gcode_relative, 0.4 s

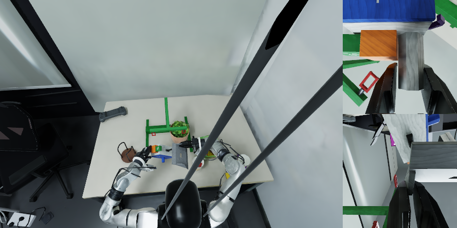R 338 -27 254, 6 99 -16, -99 8 9, 5. L 335 152 239, 88 -39 -27, 14 76 -64, 24. Camera -59 41 1023, 62 -3 -78, -6 -100 -1

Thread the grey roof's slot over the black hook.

T1 G91 G1 X16.1 Y-3.0 Z0.2 A1.3 B1.7 C0.3 S0.0
T2 G91 G1 X-4.2 Y-3.7 Z-8.1 A-3.5 B6.1 C-1.6 S0.0
